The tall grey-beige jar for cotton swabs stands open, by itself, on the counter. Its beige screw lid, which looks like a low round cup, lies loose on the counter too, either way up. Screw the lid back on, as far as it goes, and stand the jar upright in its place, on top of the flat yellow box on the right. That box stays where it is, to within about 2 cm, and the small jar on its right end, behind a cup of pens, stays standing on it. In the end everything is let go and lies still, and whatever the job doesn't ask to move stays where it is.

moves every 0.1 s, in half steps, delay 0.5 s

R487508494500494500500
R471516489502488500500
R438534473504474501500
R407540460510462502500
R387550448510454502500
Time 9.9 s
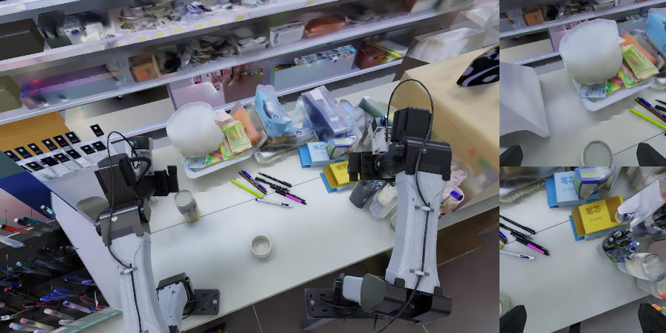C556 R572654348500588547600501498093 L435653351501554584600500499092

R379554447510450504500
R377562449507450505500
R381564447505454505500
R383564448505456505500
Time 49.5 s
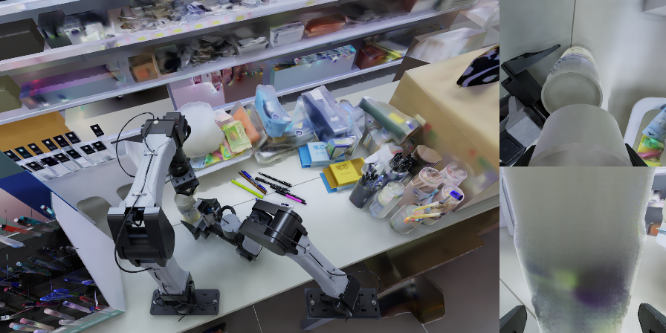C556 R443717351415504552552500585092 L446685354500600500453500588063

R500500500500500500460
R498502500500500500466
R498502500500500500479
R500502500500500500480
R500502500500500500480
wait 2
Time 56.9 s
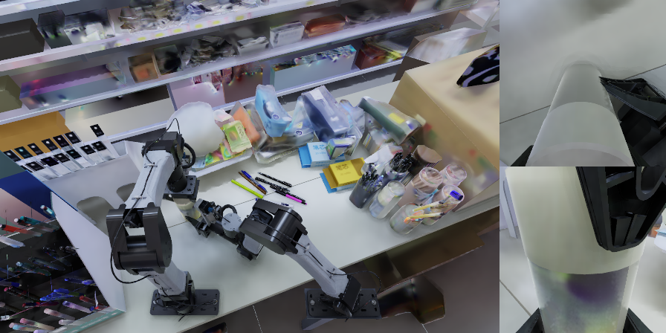C556 R442716351413502550550501587057 L442699351499600498600501497070

R512500522500510500516 L497446504505490495500
R511500520500510500516 L491420503507488495500
R509498518500508500512 L490432510511488496500
R504484515504506503500 L475436502516482499520
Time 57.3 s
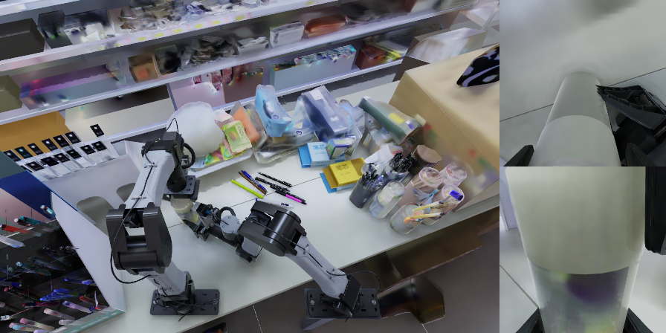C556 R441716349412502548548500588057 L441699351498600498600502498073

R498482514503504505500 L459436481514474498520
R494482511 L452432474516472501510
R492482511 L455434476518472501500
R490482512 L464444476518474501500
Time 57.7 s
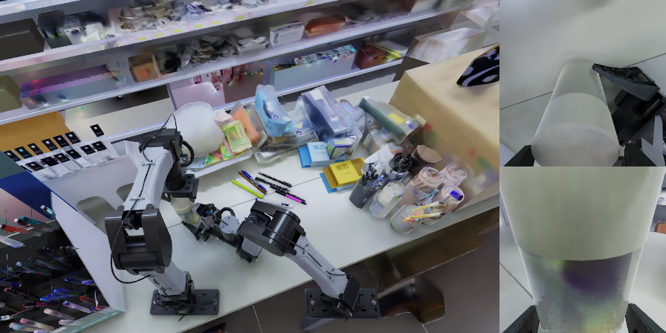C556 R442719349413505549549500587071 L441694348499600494600501498073

R488482510 L467452478516476501500
R490484510 L471458481514480500500
R490486509 L476464484510482500500
R490486509 L480470488508484499500
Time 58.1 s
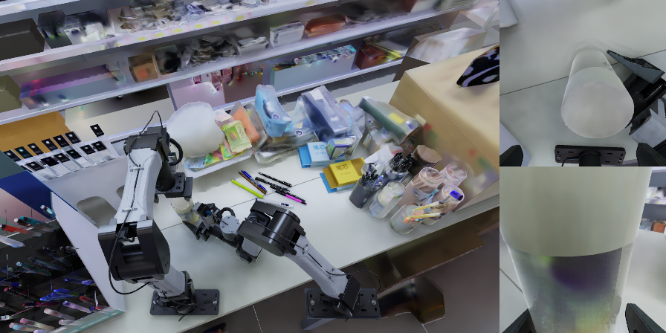C556 R442719350414505551551500586071 L436687344500600497600501507092

R492488509 L483470491510486500500
R493488507 L485470493512486500500
R495488507 L485470491512488500500
R495490507 L485470491510488502500
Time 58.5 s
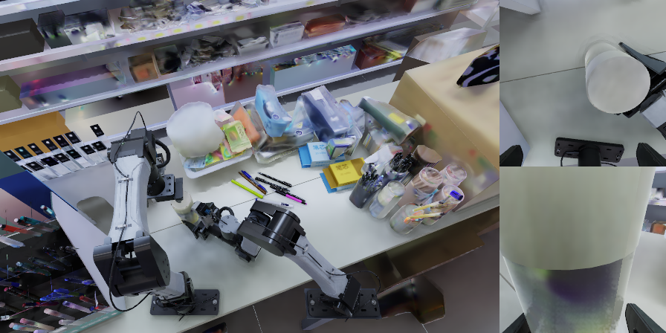C556 R441718350414504551551500586071 L432682338499600501599501517092

R495492505 L487474492508488501500
R497496504500500500466 L489476496508490501500
R500498502500500500466 L488478500508490501500
R502498502500500500481 L489478502508490501500
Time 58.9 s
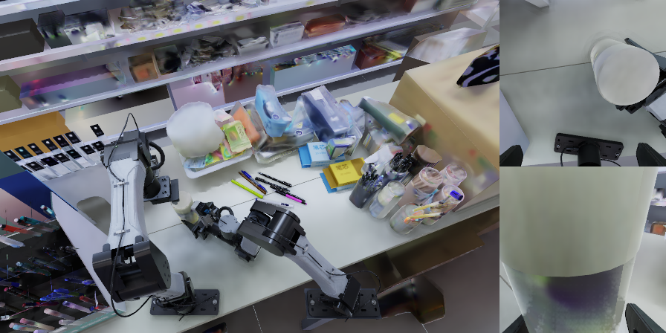C556 R441718351414504551551500586071 L430680337499600502598501520092

R500498500500500500480 L491478503508492501500
R500500500500500500480 L491478503510492502500
L491478505510492502500
L493482505508492501500
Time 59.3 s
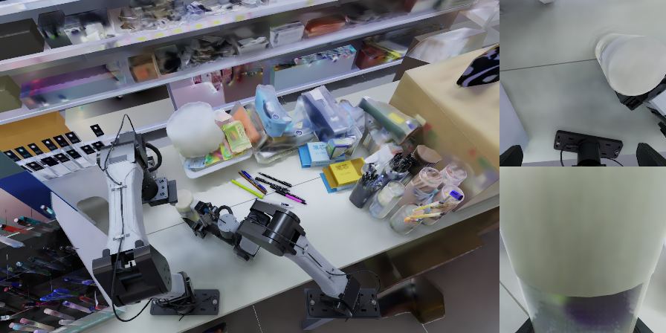C556 R440717351414503551551500586057 L429679335499600502597501522092

L495488503504496499500
L498496502
hold
hold
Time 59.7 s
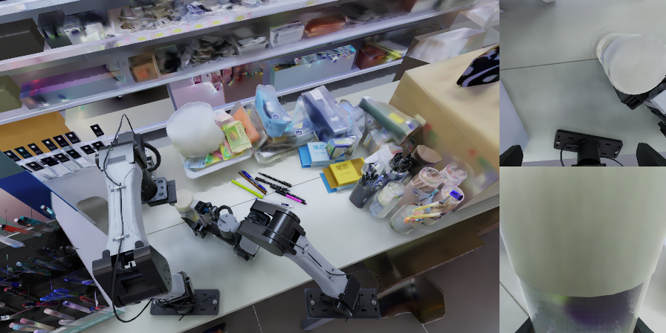C556 R440717351414503551551500586058 L429678335499600503597501524092

hold
hold
R500484500
R500470500
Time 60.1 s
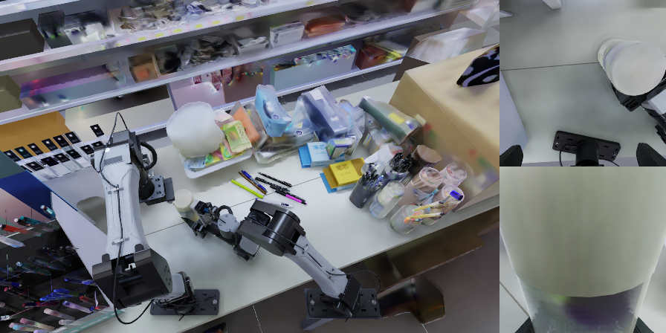C556 R440717351414503551551500586058 L428676335498600506596500526092

R510438504500504500490
R517406505502508502490
R555398511503524505490
R586396521509540510490
R619422528507556509490
R640446536505568507490
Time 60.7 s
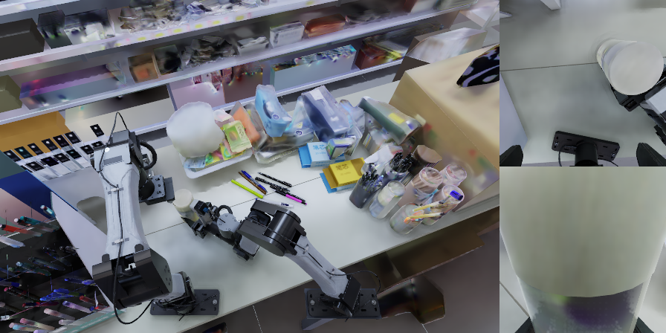C556 R440717351414505551551500586058 L428676335499600506596500526092

R653456542505574505490
R657452543505578507490
R661450544507580507490
R664450540507580507490
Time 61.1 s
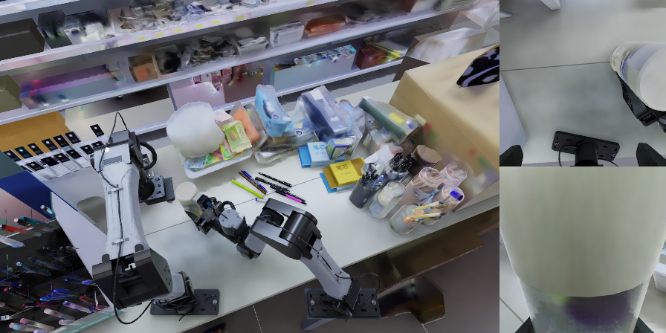C556 R448707353421506560561500580058 L428676335499600506596500526092

R666454536505580507490
R667456533505580507490
R666458528507578507490
R666464524505578505490
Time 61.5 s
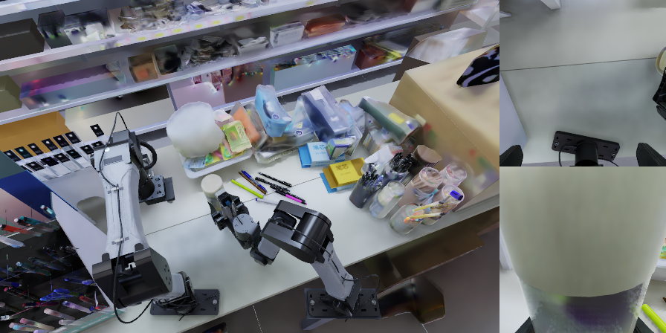C556 R469705359446507584584497554058 L428676335499600506597499526092

R667468522505578505490
R665464518505576505490
R664468514504576503490
R660468511504574503490
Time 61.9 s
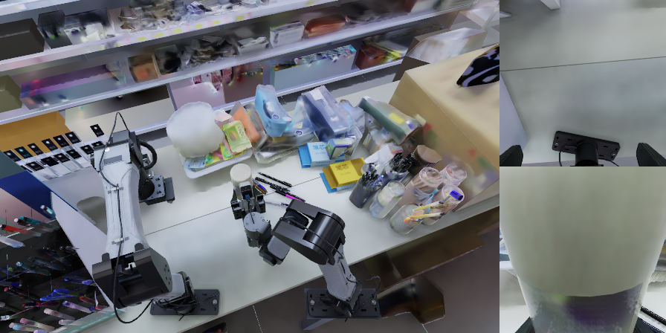C556 R492701366482504598598496518058 L428676335499600506597500526092

R656468510505574505490
R650464511507572505490
R644458514511572506490
R639456516511572506490
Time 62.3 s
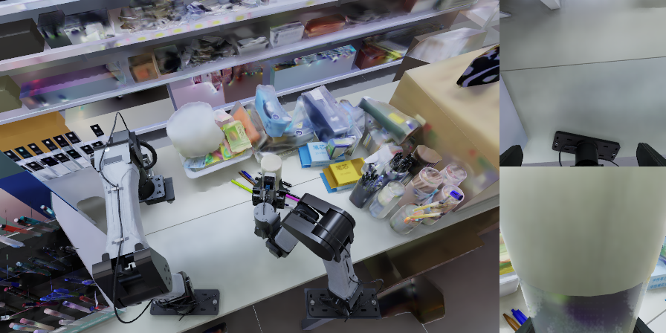C556 R520698373526503597597496474058 L428676335499600506597500526092

R635466517508566503490
R630476520506558503490
R623492529504540503490
R613502540504524501490
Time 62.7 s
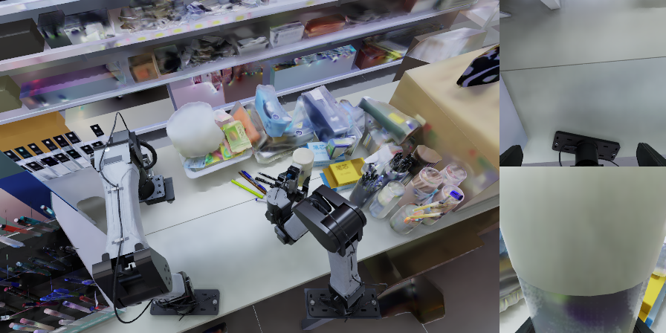C556 R545696377561502579579495439058 L428676335499600506597500526092

R586520541504510503490
R559534545
R525548535504492501490
R504556525508490501490
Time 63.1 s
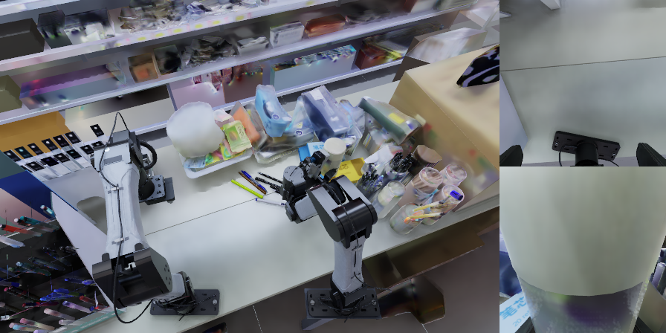C556 R566692381582501557557496418058 L428676335499600506597500526092

R493550515504492501490
R492540511500494500490
R492518511504494501490
R492506509506494501490
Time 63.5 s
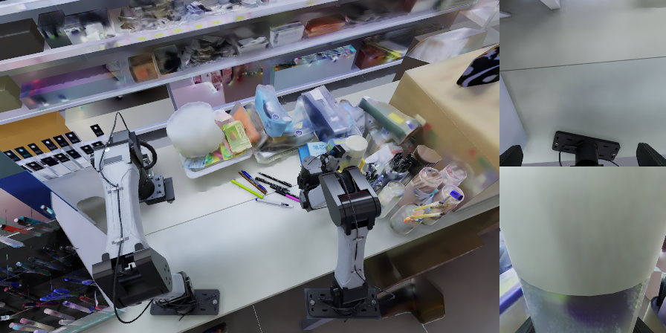C556 R582697386589502546546496411058 L428676335499600506597500526092

R494500509504496501490
R494496509
R495494507
R495496505
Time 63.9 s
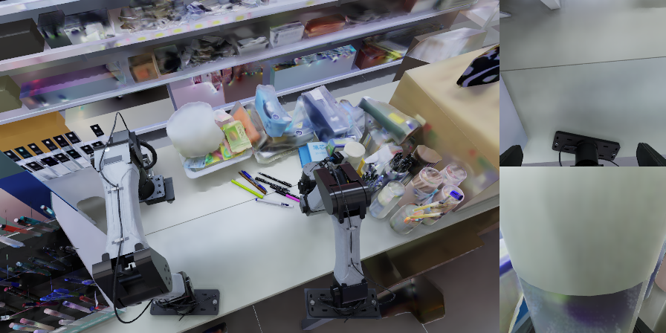C556 R583707387588502548548496412058 L428676335499600506597500526092

R495496505
R495496505
R495496505
R495496503
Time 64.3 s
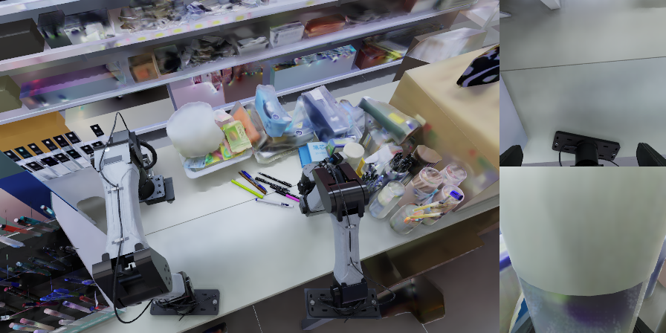C556 R583707387588502548548497412058 L428676335499600506597500526092

R496498501
hold
hold
hold
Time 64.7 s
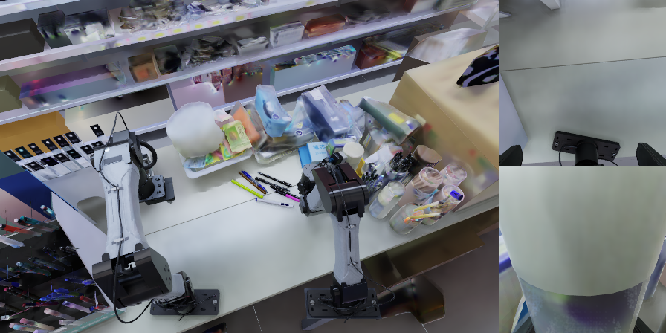C556 R583707388587501549549497413058 L428676335499600506597500526092

R500500500500500500516
R500500500500500500516
R500500500500500500513
hold
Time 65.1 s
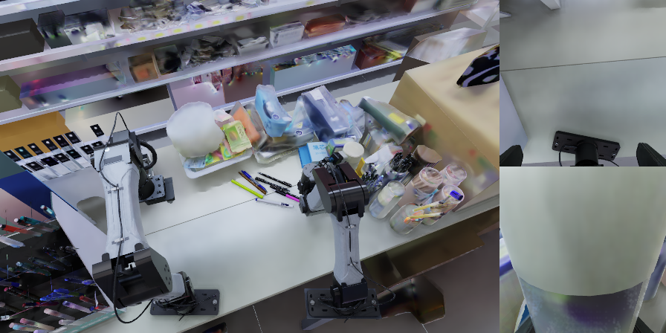C556 R583707388587501549549498413058 L428676335499600506597500526092

hold
hold
R500496498
R500490498
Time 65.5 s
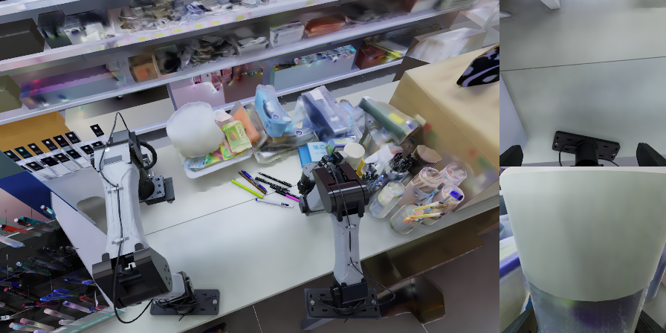C556 R583707388587501549549498413072 L428676335499600506597500526092

R495490495500500502500
R491486494497500506500
R482476487500500510500
R471458481509500516500
R466452476513502520500
R467458468515504521500
R471452469523508522500
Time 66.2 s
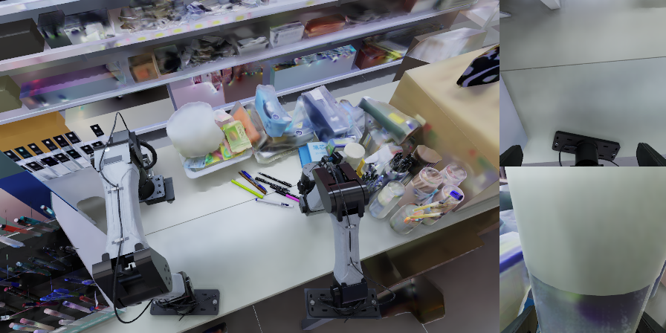C556 R583708388587503549549493413073 L428676335499600506597500526092

R472446473527508523500
R471438479529510523500
R470432483530510523500
R468430484532510524500
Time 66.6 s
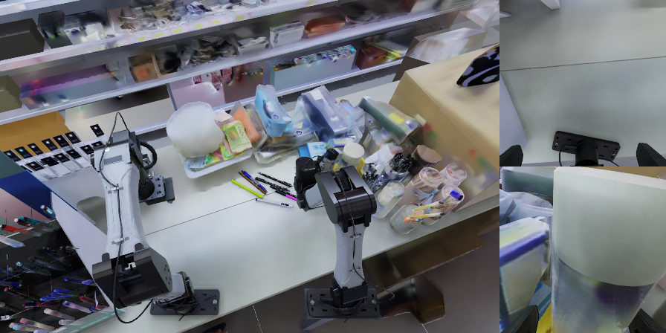C556 R578707387585512550552484416073 L428676335499600506597499526092

R468432486533510522500
R473440491533508520500
R481448495533508518500
R490460496526506513500
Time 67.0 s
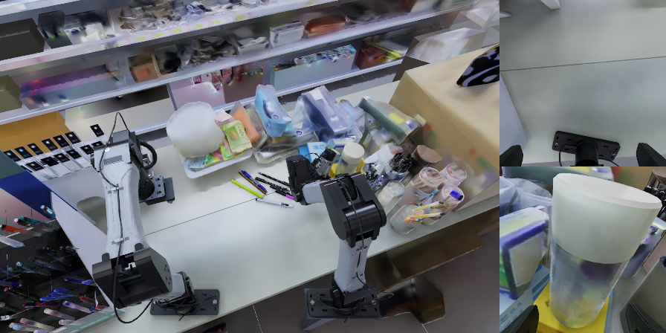C556 R573705382585522548552481417073 L428676335499600506597499526092

R494466499523506510500
R496468497519504505500
R498470500517504505500
R498470498514502502500
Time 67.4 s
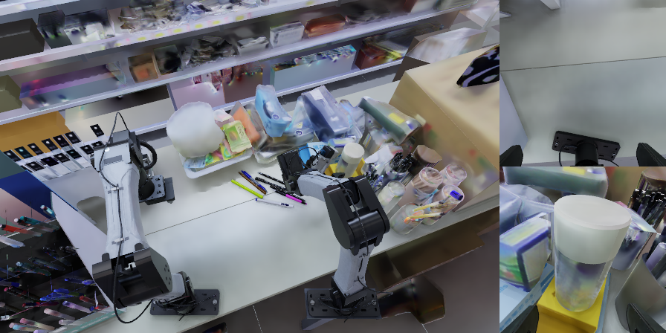C556 R568699380584527547551486415073 L428676335499600506597499526092

R498470498514502502500
R498474498510502500500
R500482498506502499500
R502490498
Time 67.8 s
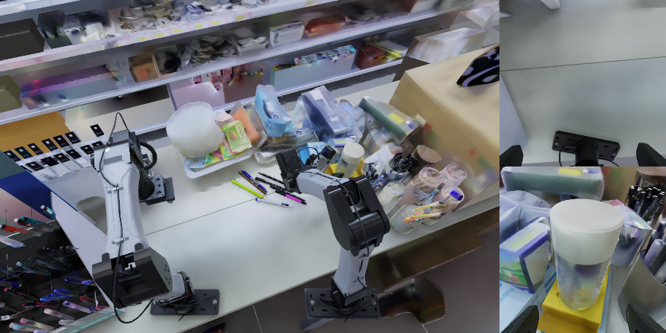C556 R568698379584528546550492414073 L428676335499600505597499526092

R502494498
R502494498
hold
hold
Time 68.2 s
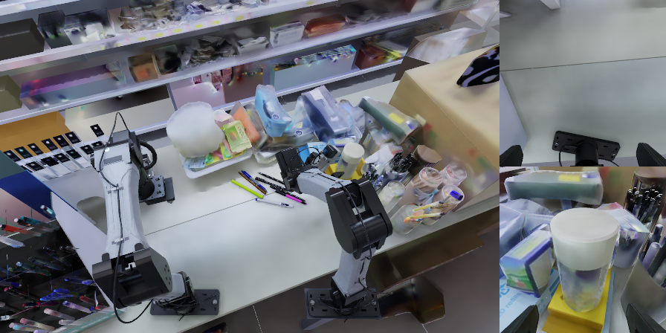C556 R567695379584527548550498413073 L428676335499600505597499526092

hold
hold
hold
hold
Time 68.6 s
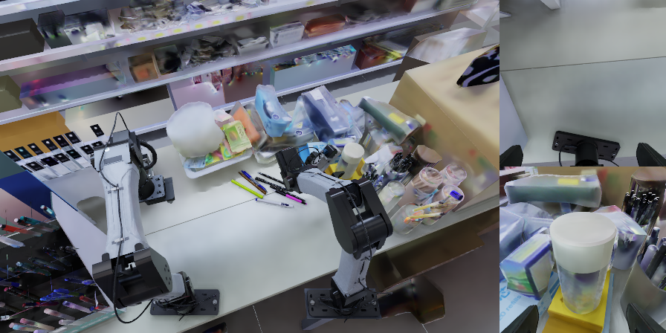C556 R567695379584526547549498413073 L428676335499600505597499526092

hold
hold
hold
hold
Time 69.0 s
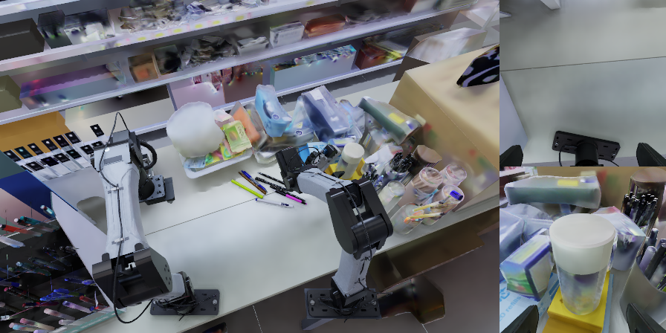C556 R567694379584526547549498413073 L428676335499600505597499526092

hold
hold
hold
hold
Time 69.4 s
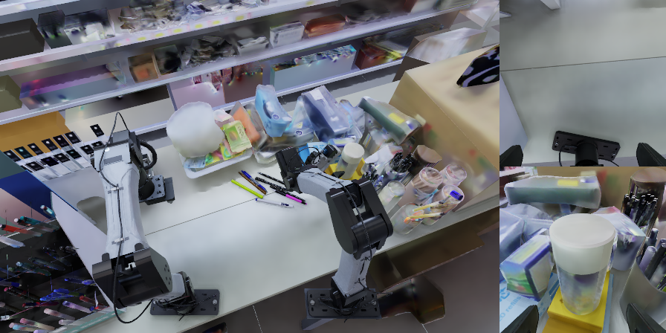C556 R567694379584526547549498413073 L428676335499600505597499526092

hold
